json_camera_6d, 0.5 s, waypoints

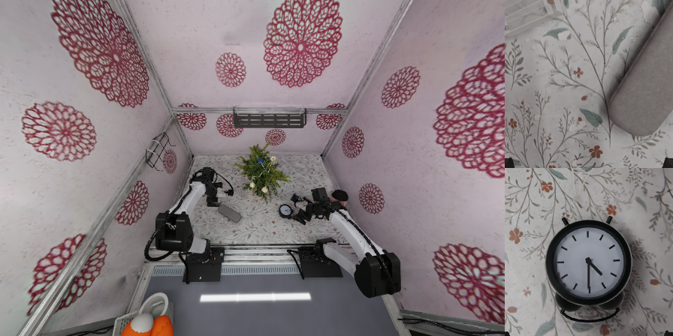R 258 250 819, -48 32 82, 51 -65 56, 89. L -199 178 856, 21 47 86, -5 88 -47, 89. Camera 892, 1 -64 -77
{"right": {"position": [0.258, 0.250, 0.819], "rotation": [-0.714, -0.684, -0.147, 0.512, -0.654, 0.557], "gripper": 0.089}, "left": {"position": [-0.199, 0.178, 0.856], "rotation": [0.976, -0.060, -0.209, -0.046, 0.883, -0.468], "gripper": 0.089}}

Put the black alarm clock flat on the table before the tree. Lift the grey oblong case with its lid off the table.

{"right": {"position": [0.257, 0.251, 0.819], "rotation": [-0.712, -0.686, -0.148, 0.512, -0.652, 0.559], "gripper": 0.089}, "left": {"position": [-0.192, 0.198, 0.838], "rotation": [0.939, 0.203, -0.279, -0.332, 0.753, -0.568], "gripper": 0.089}}
